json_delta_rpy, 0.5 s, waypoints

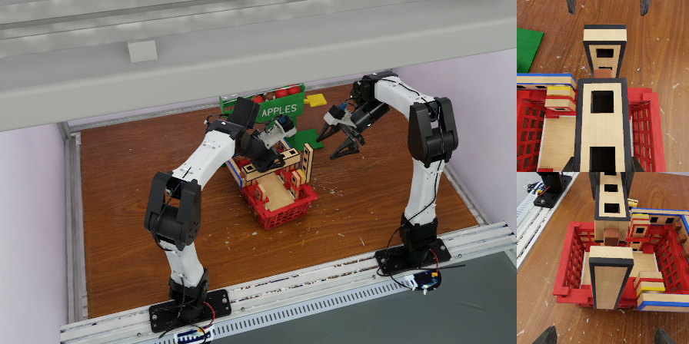R 283 -142 201, -16 84 -52, 98 20 1, 70. L 256 9 218, 15 -69 -71, -98 -22 1, 31. Camera -598 311 1164, 65 -19 -74, -27 -96 1

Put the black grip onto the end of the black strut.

{"right": {"position": {"x": -2.0, "y": 21.4, "z": -15.5}, "rotation": {"roll": 0.4, "pitch": 0.0, "yaw": -0.4}, "grip": 0.79}, "left": {"position": {"x": 2.3, "y": -11.2, "z": -1.4}, "rotation": {"roll": -0.1, "pitch": -0.2, "yaw": -1.2}, "grip": 0.00}}
